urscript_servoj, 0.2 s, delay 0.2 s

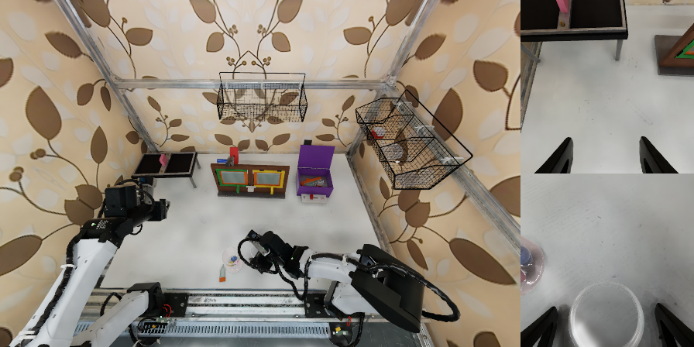R joints 56 81 24 7 1 0, 182 -43 15, 37 53 -77, 82 -57 0, 90. L joints 3 56 51 -42 2 2, 288 317 199, 70 0 -72, -1 -100 0, 59. Camera -55 -54 801, 63 0 -78, 0 -100 0
servoj([0.9697, 1.4208, 0.4222, 0.1212, 0.0135, 0.0005]) # right
rq_move(22) # right
servoj([0.0525, 0.9701, 0.8893, -0.7263, 0.0397, 0.0378]) # left
rq_move(103) # left

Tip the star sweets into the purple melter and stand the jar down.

servoj([0.9780, 1.2623, 0.4602, -0.0782, 0.0214, 0.0100]) # right
rq_move(21) # right
rq_move(99) # left
